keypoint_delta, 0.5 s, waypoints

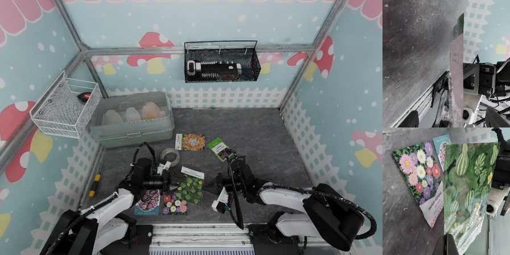R 63 779 283, -91 40 3, -38 -88 28, 1. L -43 760 301, 94 32 13, 29 -93 22, 64. Camera 881, 0 78 63, 100 0 0

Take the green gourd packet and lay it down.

R500500500498496501502504499 L501502500501494506499504508
